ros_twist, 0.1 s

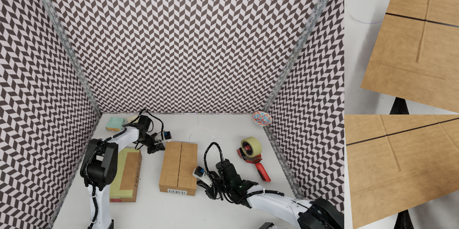R 224 -80 65, 31 67 -67, 91 -42 1, 0. L 408 99 72, 8 -63 -77, -99 -12 -1, 0. Camera -91 28 856, 70 3 -72, 2 -100 -1

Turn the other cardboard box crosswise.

right_twist: {linear: {x: -0.061, y: 0.104, z: -0.002}, angular: {x: 0.09, y: -0.02, z: -0.32}}
right_gripper: {position: 0.000}
left_twist: {linear: {x: 0.052, y: -0.099, z: 0.002}, angular: {x: 0.13, y: 0.00, z: -0.01}}
left_gripper: {position: 0.001}
